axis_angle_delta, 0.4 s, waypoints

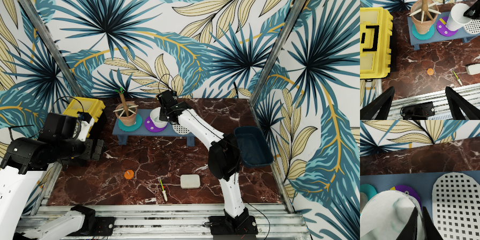R 473 -18 181, 61 15 -78, -1 -98 -20, 10. L 220 255 304, 55 -11 -83, -18 -98 1, 91. Camera -115 -56 882, 62 -2 -78, -1 -100 2

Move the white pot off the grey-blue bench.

right position: 0.1 -0.1 3.3; rotation: 0.12 -0.99 0.00 0.6; gripper: 0.0
left position: 0.0 0.0 0.0; rotation: 0.01 0.50 0.86 0.1
